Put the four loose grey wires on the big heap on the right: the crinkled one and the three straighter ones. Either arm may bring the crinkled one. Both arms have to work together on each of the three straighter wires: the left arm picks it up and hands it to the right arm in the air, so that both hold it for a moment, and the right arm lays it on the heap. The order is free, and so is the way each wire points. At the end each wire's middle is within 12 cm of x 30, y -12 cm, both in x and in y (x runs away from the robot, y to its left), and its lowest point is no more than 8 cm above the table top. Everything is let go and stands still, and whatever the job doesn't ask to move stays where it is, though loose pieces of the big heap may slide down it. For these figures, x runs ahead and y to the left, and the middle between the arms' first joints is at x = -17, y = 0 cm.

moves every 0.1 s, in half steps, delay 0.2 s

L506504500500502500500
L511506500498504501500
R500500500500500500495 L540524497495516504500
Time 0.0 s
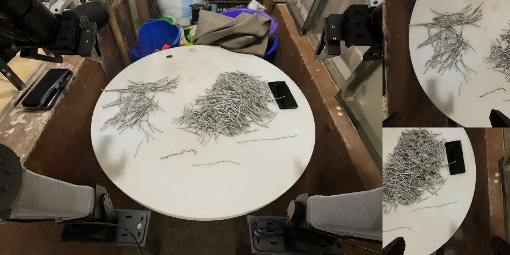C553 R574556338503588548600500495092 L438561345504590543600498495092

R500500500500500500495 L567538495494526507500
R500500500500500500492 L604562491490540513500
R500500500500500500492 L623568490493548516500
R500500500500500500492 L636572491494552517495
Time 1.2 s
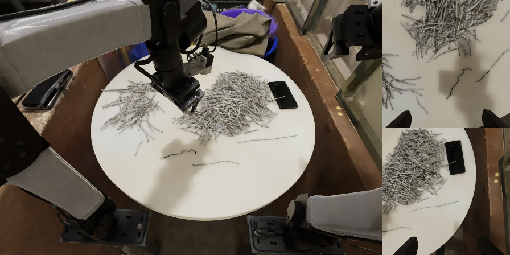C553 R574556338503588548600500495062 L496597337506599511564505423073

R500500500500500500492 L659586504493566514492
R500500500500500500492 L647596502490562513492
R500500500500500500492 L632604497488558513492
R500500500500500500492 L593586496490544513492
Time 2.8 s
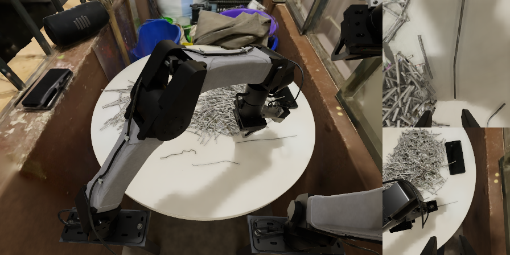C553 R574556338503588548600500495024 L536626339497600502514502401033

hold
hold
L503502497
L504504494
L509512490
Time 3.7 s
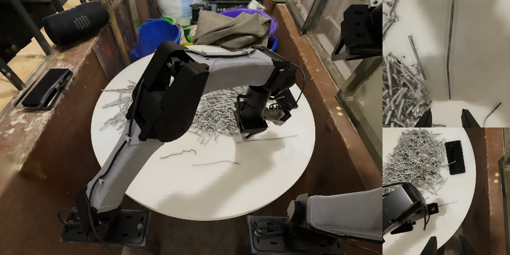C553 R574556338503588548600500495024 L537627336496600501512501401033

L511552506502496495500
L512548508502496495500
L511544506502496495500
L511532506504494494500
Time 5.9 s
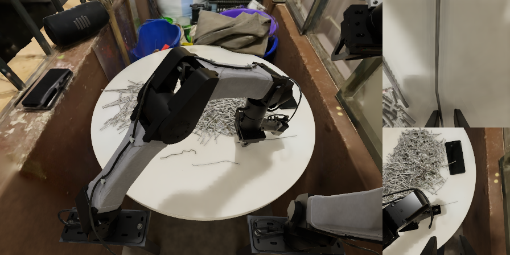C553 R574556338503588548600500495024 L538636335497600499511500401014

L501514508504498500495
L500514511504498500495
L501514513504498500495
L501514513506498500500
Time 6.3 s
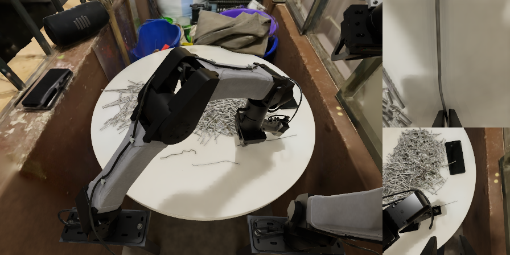C553 R574556338503588548600500495024 L538636334497600498512499401004

L501514513506498500500
L500514515506496500500
L499510513506498500506
L499504513506498498500
L496478510
L490452508506498500500
R498500501 L482418503503492497500
R498502501 L475386501502488493500
R481514501497498508500 L457366500492472484500
R464526501493496516500 L447358497483456472500
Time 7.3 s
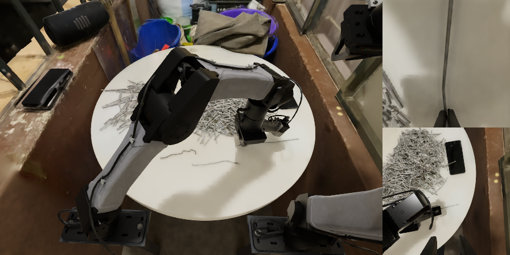C553 R574556338503588548600500495024 L537634333496600498513499401004

R424552504487492533500 L428380496470436462500
R387570508482486548500 L419408491460424458500
R355588510480484564500 L429430489457418450500
R341592516479484573500 L450434492458416442500
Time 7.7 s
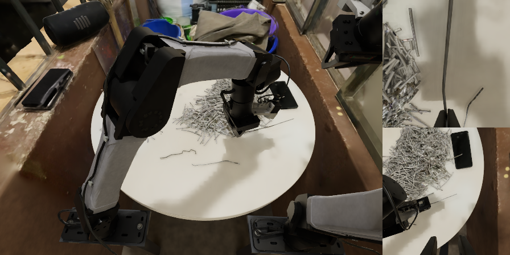C553 R566565337493591540600509497024 L526620333510599487537484409004

R331592519479486577500 L461428498460416436500
R326588523478486580500 L467422504463414435500
R325584526479486582500 L469418508465414434500
R325580526479488583500 L467418509465416434500
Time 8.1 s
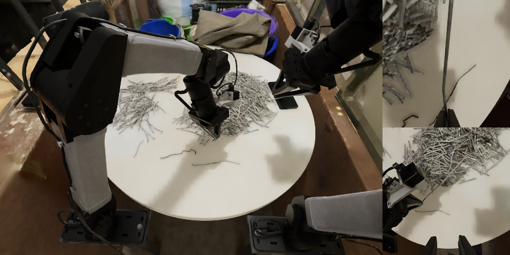C553 R543584337461589523592539502024 L513618330538589475567455441004

R336568526482490580500 L470420512469422437500
R345556527483490578500 L474422515472428440500
R379528526491492564500 L487430516480446450500
R406508524495494553500 L496434517488462459500
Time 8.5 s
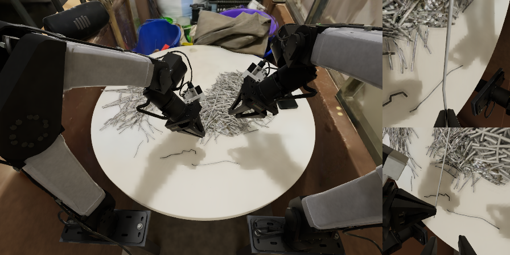C553 R520602337433574507574567498024 L505613329566573483571432484004

R441486519502496538500 L507440519499478470500
R461478511502496527500 L508448514505488479500
R474480504499496520500 L506454510509494484500
R479484495498496516500 L504460509509498486500
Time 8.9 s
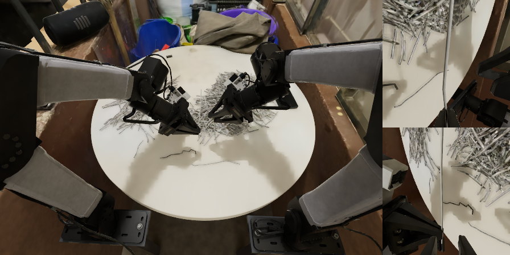C553 R511605341422563506563578498024 L504610330576564489564423502004

R481488495495496515500 L503462507510498487500
R482488492496496512500 L503462507510500487500
R484492493496496510500 L502468506509500490500
R489494494497498508500 L501480504506500493500
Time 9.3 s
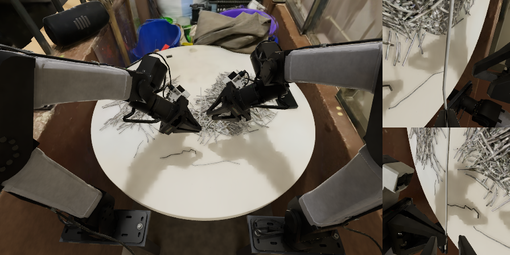C553 R510604341420560505560580498024 L504607331579561491561421502004

R494498496 L501492502
R499498498
hold
hold
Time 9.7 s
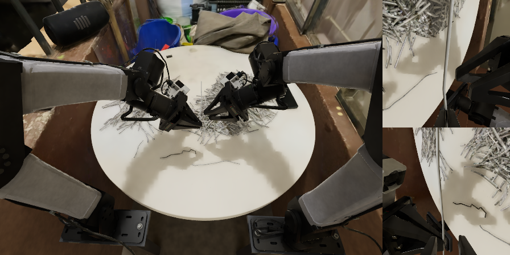C553 R508603341418557504557582497024 L505604331581559492559419500004

hold
R500502500
R496504500
R483510500
R473516502
R465518505
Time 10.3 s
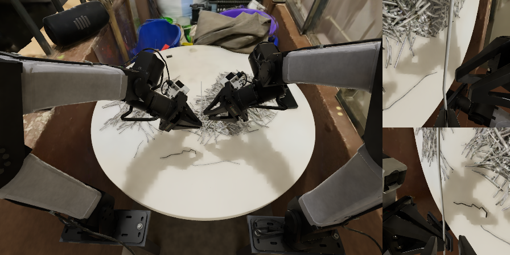C553 R507603340417556503556583497024 L505604331581559492559419500004

R465520510
R475518514
R486514514502504495500
R494512511502504495495
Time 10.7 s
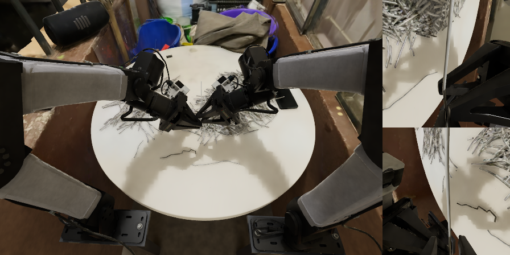C553 R502605340417555502555583497024 L505605331580559492559419500004

R498510507502504495495
R502510506502502495492
R504510505502502493492
R505508507502502495492
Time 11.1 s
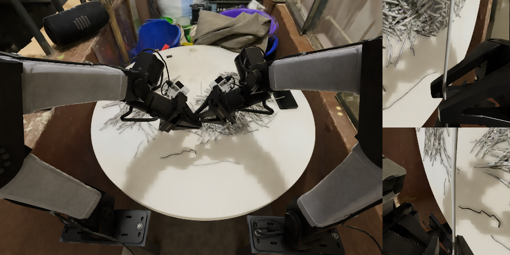C553 R500605340416555502555584497018 L505605331580559492559419500004

R504508505502502495494
R502506506502502495495
R501504504503502497495
R500502504501500497495
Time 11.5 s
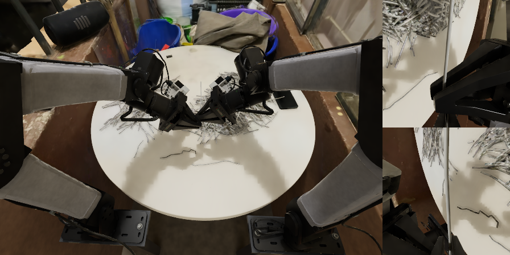C553 R501606341417556503556583497007 L505604331581559493559419500004

hold
hold
hold
R499500503502500499506
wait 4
R501500502 L498496501500500500529
R501500504 L496494500500500500529
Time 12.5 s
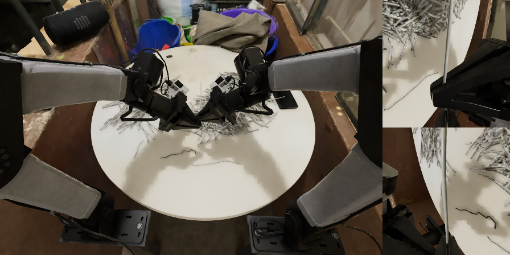C553 R501607341418557503557582497003 L504605332580559493559419500004

R514500518500504494500 L485486500500502500517
R525500531497506488500 L475478501
R554504567495514470500 L467476498506510504500
R583510590491520454500 L466478490508518510500
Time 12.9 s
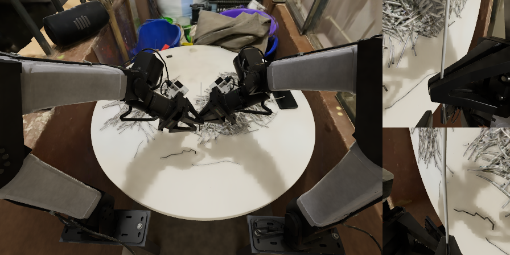C553 R501608342419559504559581497003 L504604332580560493560420500031

R613522612485526439500 L481498473517538521500
R633532613481528430500 L492520464523552532500
R631548597477528430500 L500550457529566547500
R628556578473526431500 L505572448533576556500
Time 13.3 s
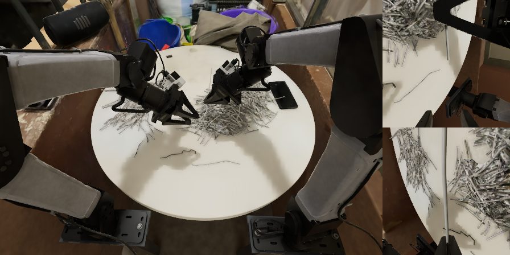C553 R512608365436576513575565490003 L500599333576564491562424484031

R604564541474520446500 L503582447536580563500
R582564517478516459500 L497580454541580566500
R559556487479510474500 L492580462544580567500
R542542486485508484500 L489578468546580568500
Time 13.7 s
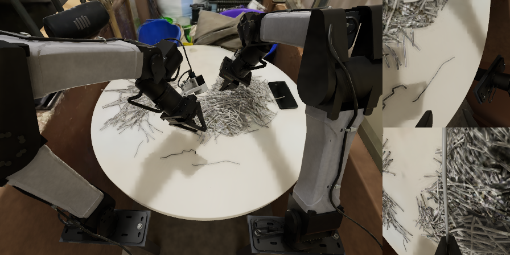C553 R525616379460591514588542478003 L505607325553582481563446445031

R532524487490506491500 L487582473546578568500
R526514490491506495500 L485584478546576568500
R525512486492506497500 L480580487541564559500
R523512487492506497500 L477574496536554553500
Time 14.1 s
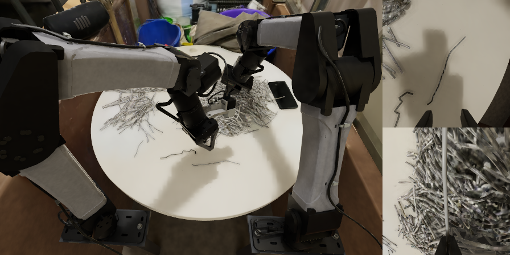C553 R527620378465593512590537476003 L508616319526595485547474415031

R523512487492506497500 L475556508526534539500
R523512487490506497500 L477542513520522529500
R523510487492504497500 L478530515514512520500
R520510486492504497500 L481524512509508518500
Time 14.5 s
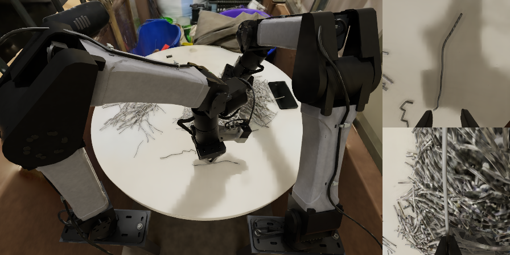C553 R528620378466593512590536476003 L508624316504600496525495403031

R514510486493502498500 L481524505506506515500
R506508487493502498500 L482524503503504514500
R501502491 L482522503503504514500
R499502492 L481522501503504514500
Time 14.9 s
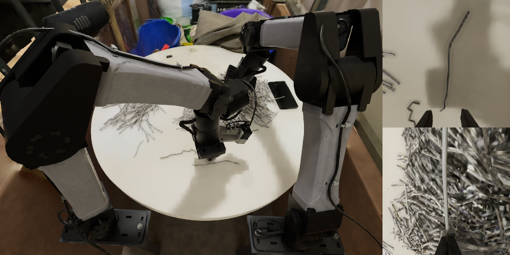C553 R530621378467594511590535473003 L508625317503600499524498403031

R500500494 L483520500503502512500
L487514499501502508500
L490510497
L492506497
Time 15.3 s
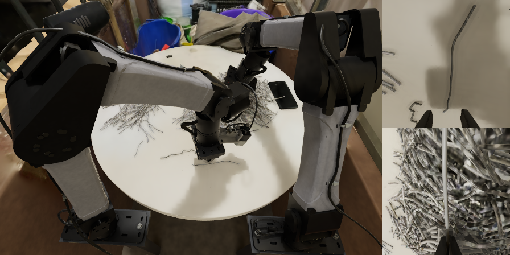C553 R530622377467594510590534473003 L506627318499600501522501403031

L495504498
hold
hold
hold
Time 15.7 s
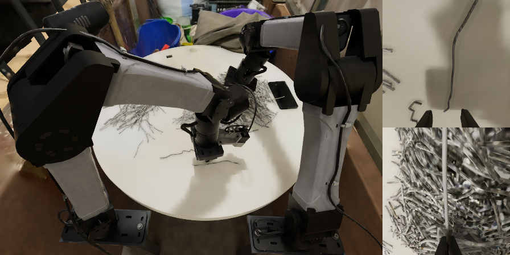C553 R530622377467594509590534472003 L505627318497600501522501402031

hold
R499500503501498502521 L501502497
R499500503501498502521 L503502497500502500500
R499500503500498500514 L509510494499506498500
L514516492501510497500
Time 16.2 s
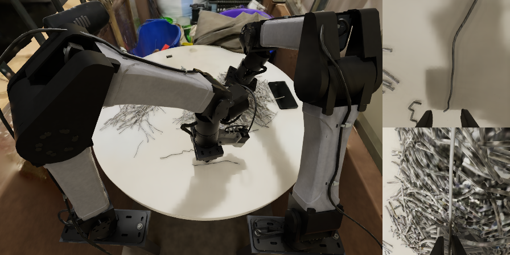C553 R530622377467594509590534472022 L505628318497600501522501402031

L514526492501510497500
L513530495501508497500
L511534500
L510534504
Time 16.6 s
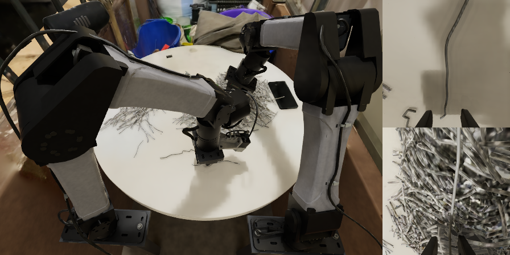C553 R530622377467594509590534472023 L506631316497600501517501402031

L510530504
L510524504
L510514504502500495500
L507516502
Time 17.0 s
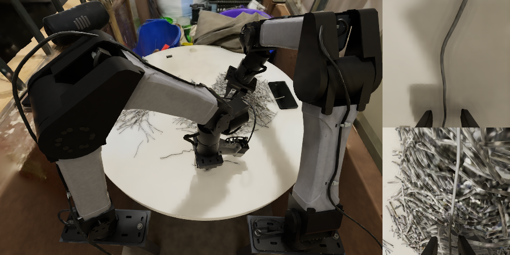C553 R530622377467594509590534472023 L506636316496600500517501401031

L507516502
L507516502
L507516502
L507516502
L507516502
L507516502
L507516502
L507516502
L507516502500500496495
L507516502502500495495
L508514503503500497492
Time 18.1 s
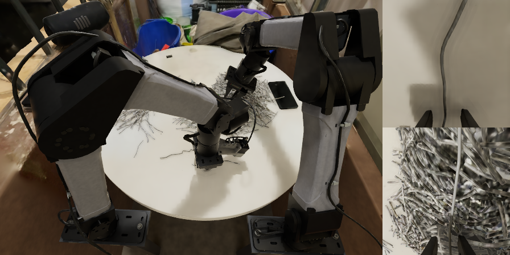C553 R530622377467594509590534473023 L506636316496600500517501401031

L508514503503500497492
L506514504503500497492
L505514507503498497492
L505514507503498497492
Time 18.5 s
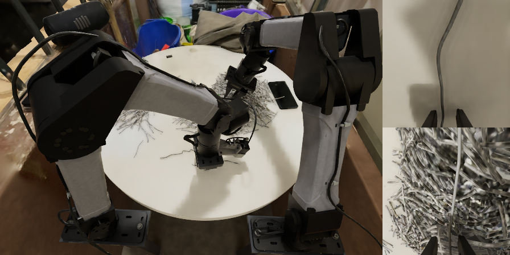C553 R530622377467594509590534473023 L506636316497600500516500401021

L503514507503498497492
L504514509504498499494
L503514512504498499495
L503514512506498498495
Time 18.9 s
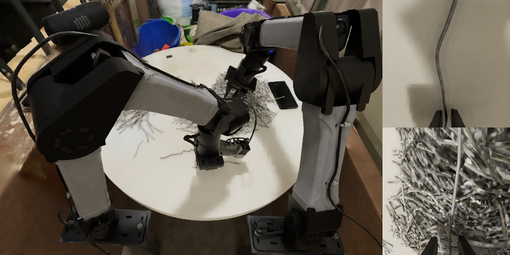C553 R530622377467594509590534473023 L507636315497600499516499401008

L503514514506498498495
L503514514506498498495
L503512514506498498495
L503514514506498498495
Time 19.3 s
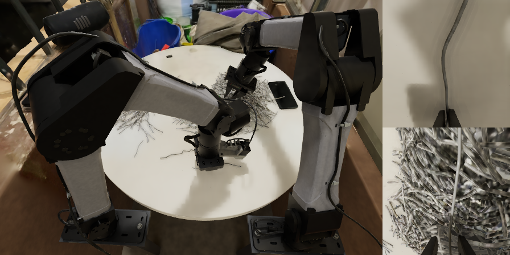C553 R530621377467594509590534473023 L507636314497600498515499401005

R502492499 L503508514506498498506
R504486499 L503502514506498498500
R514460497 L503476514506498498500
R523434493 L503452514506498498500
R528422489 L504418516504492494500
R528418485 L505384519501488491500
R520434479 L501374523492472480500
R512444480 L492382524480456471500
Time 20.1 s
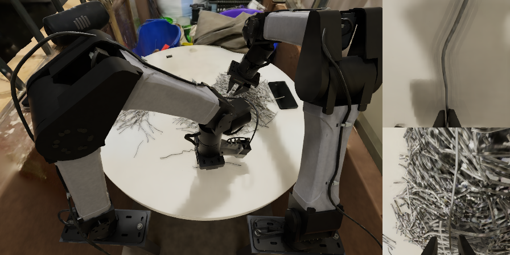C553 R533616378468594509590533472023 L508631315497600499516500401005

R506452483 L481410518464436465500
R504454488 L487430511453426456500
R503452492508500503500 L497436510449420447500
R504454494508502503500 L504438509449418441500
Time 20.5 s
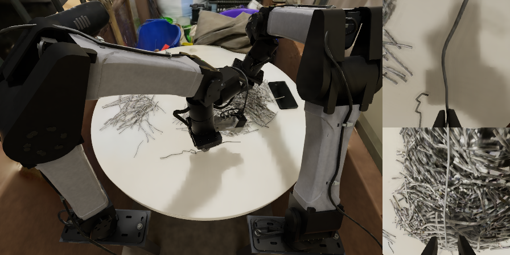C553 R534615376468595506590532472023 L505620322509599494535491407005

R495452483510500509500 L508438510448416439500
R487452473510496513500 L516436518451416436500
R458456437510490530500 L522432528454414432500
R429466414510482548500 L523430532456414431500
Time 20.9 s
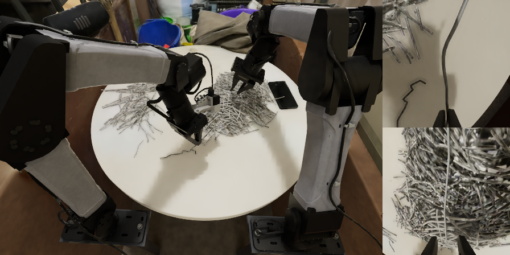C553 R535611375468594508590533473023 L501616324538590479568457440005

R401470384513474566500 L524428534461422434500
R379460380523470579500 L525426537466428436500
R376452392526470582500 L527428535477446447500
R374446404528470581500 L525432531485462456500
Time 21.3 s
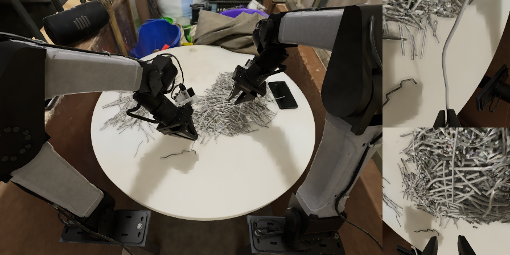C553 R528610358451587504585548477023 L501613327563576483573435478005

R397450440526476567500 L523438525493478466500
R422458460523480553500 L518446519499488475500
R447464486519488538500 L513452512503494480500
R464470495515492528500 L510456509505498481500
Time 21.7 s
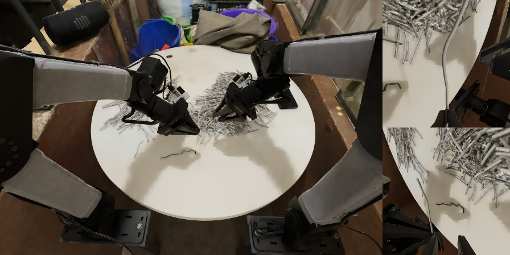C553 R514607341427569502568572489023 L503610330575566490566425499005

R471476497511494522500 L510458509506498483500
R476478494507494519500 L509458507506498483500
R478480494506494515500 L509464505506500487500
R480482493505494513500 L505476502503500490500
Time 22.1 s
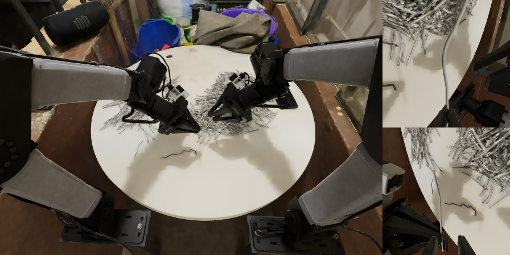C553 R511605341422562504562578494023 L504607331578562492563422501005

R483484494504496511500 L503490501
R490490496503498507500
R495494498
hold
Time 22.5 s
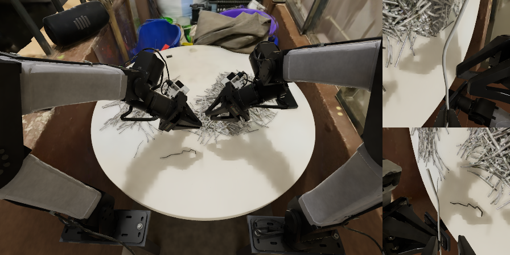C553 R509603341419559504558581497023 L505604331580559492559419500005

hold
hold
hold
R497504499
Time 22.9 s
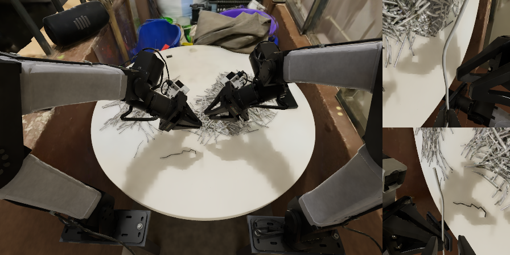C553 R508603341418557504557582497023 L505604331581559492559419500005

R496504500
R483510500
R475514501
R467520504
R467522509
R477520513
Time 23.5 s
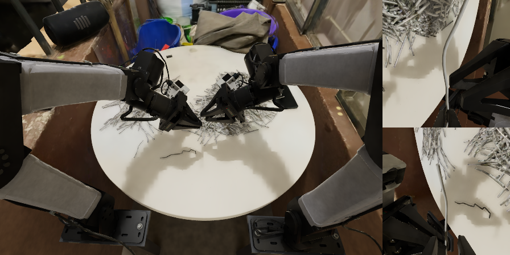C553 R505603339417556502556583498023 L505604331581559492559419500005

R485520512
R494520507499504496495
R498520505496502495495
R501520504496502495492
